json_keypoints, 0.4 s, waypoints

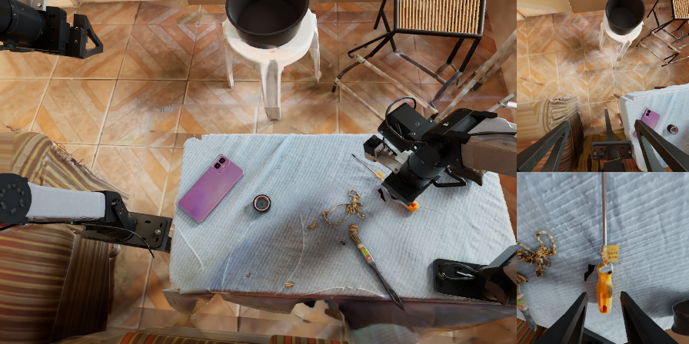R 170 -221 35, -1 -2 -100, 78 -63 0, 46. L 276 436 304, 47 -3 -88, -4 -100 1, 92. Camera -84 -1 715, 35 14 -93, 16 -98 -9
{"right": {"points": [171.5, -219.4, 155.3, 144.4, -200.7, 35.2, 196.0, -242.1, 35.4]}, "left": {"points": [219.8, 439.2, 410.4, 273.9, 380.1, 304.9, 278.3, 492.0, 304.0]}}

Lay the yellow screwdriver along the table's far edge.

{"right": {"points": [172.6, -218.5, 140.4, 146.0, -199.3, 20.3, 197.6, -240.8, 20.5]}, "left": {"points": [219.7, 439.2, 410.5, 273.8, 380.0, 305.0, 278.2, 491.9, 304.0]}}
